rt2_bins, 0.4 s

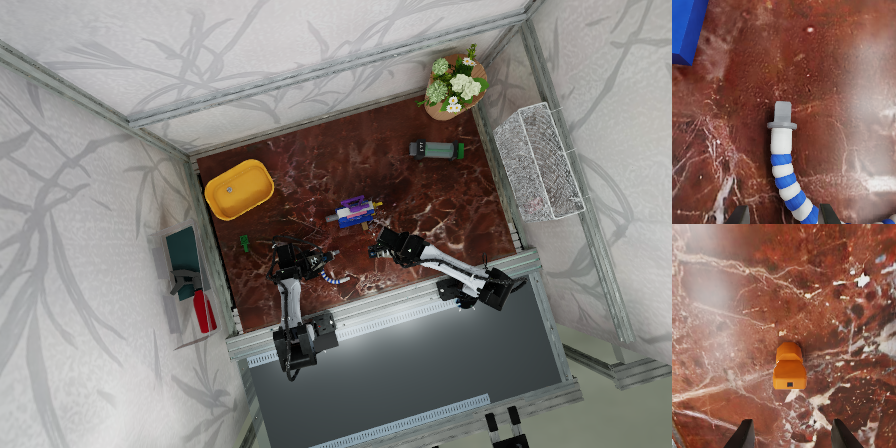R 207 -90 98, 1 1 -100, 100 -8 1, 42. L 239 189 49, 6 -62 -78, -99 -12 2, 35. Camera 285 116 1378, 5 -1 -100, -27 -96 0

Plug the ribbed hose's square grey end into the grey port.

0 128 128 128 128 128 128 138 127 128 128 128 129 129 155
